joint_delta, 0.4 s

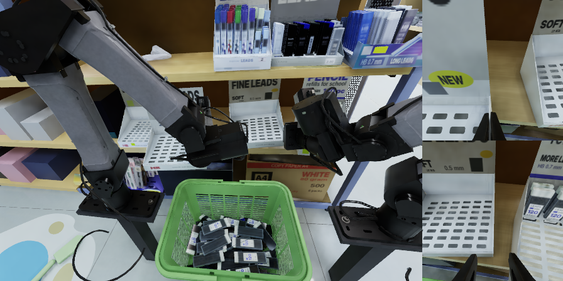R joints 61 62 12 16 47 25, 226 -145 88, 91 14 -40, 16 -99 2, 38. L joints -78 90 37 -27 -67 -78, 207 108 80, 92 13 -38, 13 -99 -2, 3. Camera -244 -1 405, 78 17 -61, 15 -99 -8

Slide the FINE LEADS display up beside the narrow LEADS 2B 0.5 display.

R500500500500500500499 L450375406349450415498
